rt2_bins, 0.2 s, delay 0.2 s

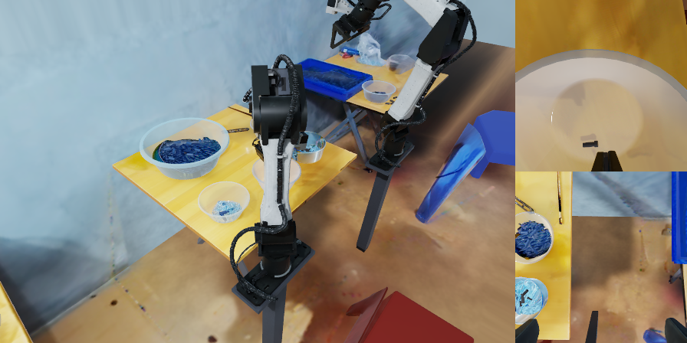R 274 -350 328, 50 1 -87, 2 -100 0, 94. L 196 65 60, -9 -21 -97, -95 32 2, 3. Camera -280 681 676, 52 -58 -62, -74 -67 0

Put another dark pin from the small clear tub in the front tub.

0 128 128 128 128 128 128 0 128 129 127 128 128 128 255
